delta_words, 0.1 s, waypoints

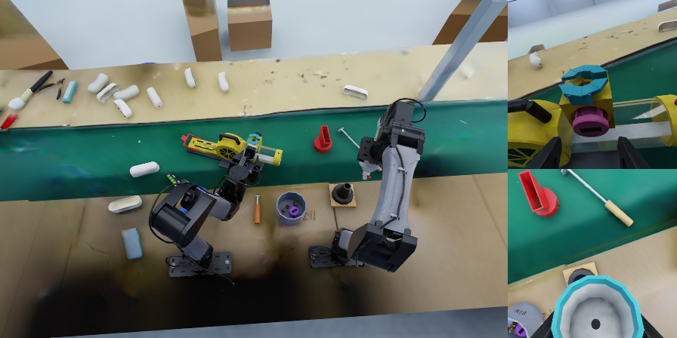R 344 750 450, 12 93 35, 96 -1 -29, 56. L -31 875 535, 24 24 94, 94 18 -28, 50. Camera 982, -2 88 48, 100 2 0

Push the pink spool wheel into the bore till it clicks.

R away 1 tipaway 0 close 42 L left 1 near 1 tipaway 0 open 1
